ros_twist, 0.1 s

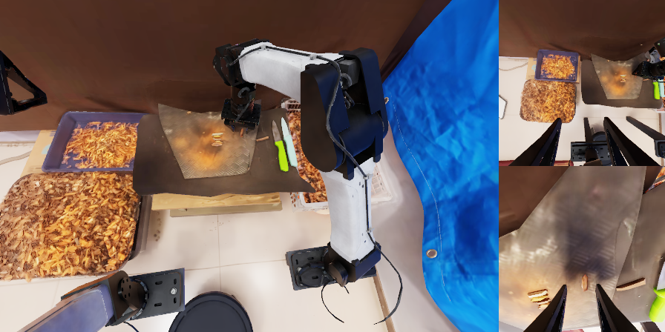R 406 -52 31, 0 1 -100, -28 -96 -1, 41. L 280 273 328, 50 -2 -87, -2 -100 1, 61. Camera 60 8 549, 39 -12 -91, -14 -99 7

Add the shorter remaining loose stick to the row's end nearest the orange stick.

right_twist: {linear: {x: 0.002, y: -0.004, z: -0.015}, angular: {x: -0.01, y: 0.03, z: 0.00}}
right_gripper: {position: 0.040}
left_twist: {linear: {x: -0.005, y: -0.004, z: -0.020}, angular: {x: 0.00, y: 0.09, z: -0.04}}
left_gripper: {position: 0.062}
